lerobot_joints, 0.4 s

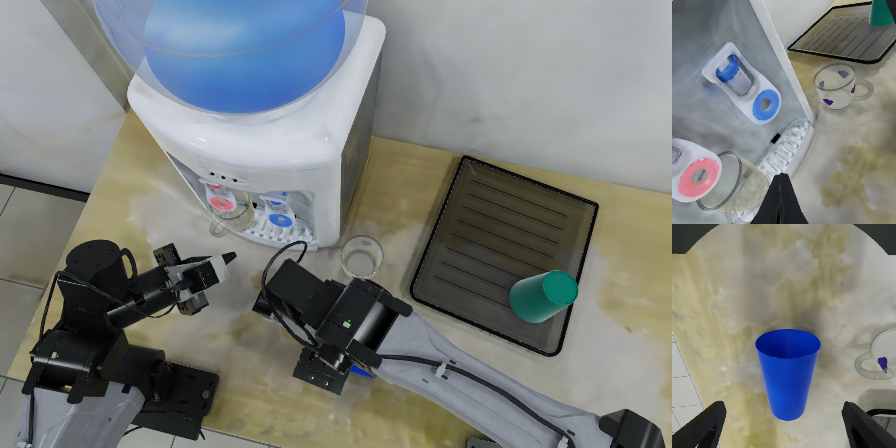R joints 69 104 91 -69 -1 -12, 124 39 132, 1 13 -99, 99 -15 -1, 91. L joints 2 21 20 -29 40 47, 202 216 161, 69 -61 -39, -72 -55 -41, 0. Camera 58 14 806, 34 8 -94, 22 -97 0
{"right_j1.pos": 69.3, "right_j2.pos": 104.4, "right_j3.pos": 91.2, "right_j4.pos": -69.1, "right_j5.pos": -1.2, "right_j6.pos": -11.8, "right_grip.pos": 99, "left_j1.pos": 2.1, "left_j2.pos": 21.0, "left_j3.pos": 19.7, "left_j4.pos": -28.7, "left_j5.pos": 40.0, "left_j6.pos": 47.4, "left_grip.pos": 0}

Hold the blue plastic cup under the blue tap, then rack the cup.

{"right_j1.pos": 69.6, "right_j2.pos": 106.8, "right_j3.pos": 90.7, "right_j4.pos": -69.8, "right_j5.pos": 0.9, "right_j6.pos": -11.6, "right_grip.pos": 100, "left_j1.pos": 1.8, "left_j2.pos": 20.3, "left_j3.pos": 18.5, "left_j4.pos": -25.5, "left_j5.pos": 39.3, "left_j6.pos": 46.6, "left_grip.pos": 0}
